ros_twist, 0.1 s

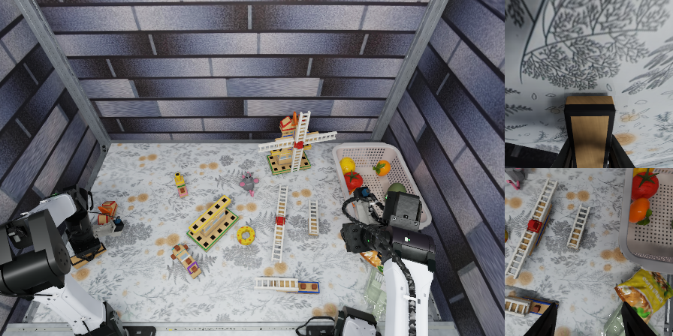R 216 -326 205, 56 10 -82, 17 -99 0, 58. L 235 457 23, -18 19 -97, -76 -64 1, 31. Camera -120 -59 874, 64 0 -77, 0 -100 0

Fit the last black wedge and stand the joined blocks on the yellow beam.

right_twist: {linear: {x: 0.000, y: 0.000, z: 0.000}, angular: {x: 0.00, y: 0.00, z: 0.00}}
right_gripper: {position: 0.058}
left_twist: {linear: {x: -0.002, y: -0.094, z: 0.089}, angular: {x: 0.01, y: 0.06, z: 0.78}}
left_gripper: {position: 0.000}
